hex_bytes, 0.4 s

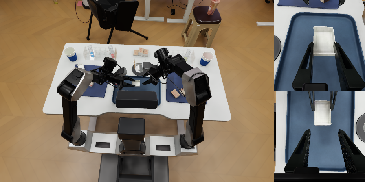R 48 770 482, -67 74 3, 4 0 100, 46. L -19 811 483, 92 38 -3, -3 -1 -100, 32. Camera 909, 0 88 47, 100 -1 0

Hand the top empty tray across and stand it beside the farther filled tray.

8077EA9068307FD7D480E80A802800800800800AE2
